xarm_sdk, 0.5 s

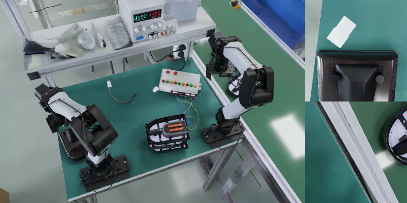R 205 -341 139, 9 -21 -97, -43 -89 15, 78. L 214 381 103, 18 4 -98, 20 -98 0, 78. Camera -425 224 1031, 55 -20 -81, -34 -94 0
right.set_servo_cartesian([205.3, -341.0, 139.4, 171.1, -9.6, -24.6])
right.set_gripper_position(705)
left.set_servo_cartesian([213.8, 380.7, 103.0, 180.0, -10.8, 11.7])
left.set_gripper_position(703)

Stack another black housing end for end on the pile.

right.set_servo_cartesian([212.8, -410.3, 115.4, 171.8, -12.8, -44.3])
right.set_gripper_position(704)
left.set_servo_cartesian([213.7, 380.6, 102.8, 180.0, -10.8, 11.6])
left.set_gripper_position(708)
